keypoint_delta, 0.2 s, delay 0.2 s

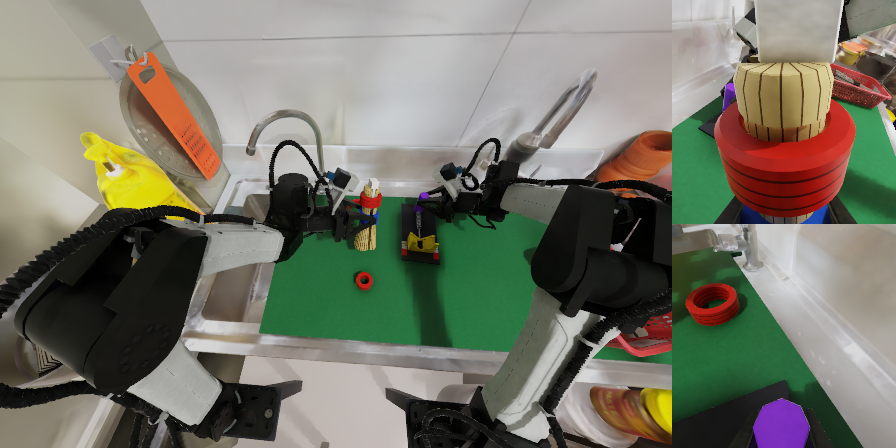R 237 495 413, -78 41 48, 53 0 85, 26. L 61 415 301, 97 18 18, 23 -32 -92, 38. Camera 556, -3 83 56, 100 3 0

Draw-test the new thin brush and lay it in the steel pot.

R500500500513500522487500478 L579472489470582522477573437
